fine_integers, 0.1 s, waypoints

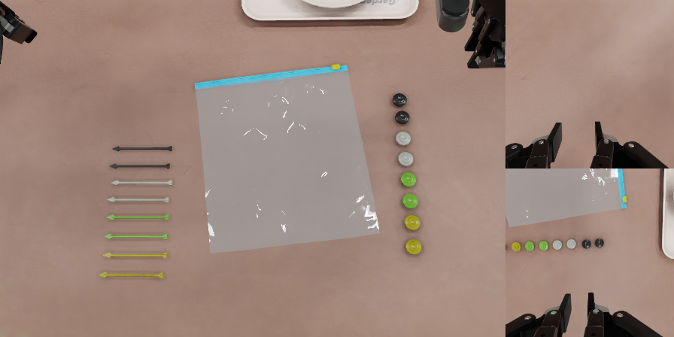R 412 -262 206, 0 0 -100, 100 2 0, 23. L 496 386 125, 20 -17 -97, -66 -75 0, 40. Camera -1 0 865, 35 3 -94, 3 -100 -2
41182,-26183,20590,22007,22347,-24,2261,49627,38631,12539,28335,-10616,3747,3993

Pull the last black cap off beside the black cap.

41301,-25973,20375,21997,22400,90,2296,49610,38637,12525,28326,-10619,3731,3938
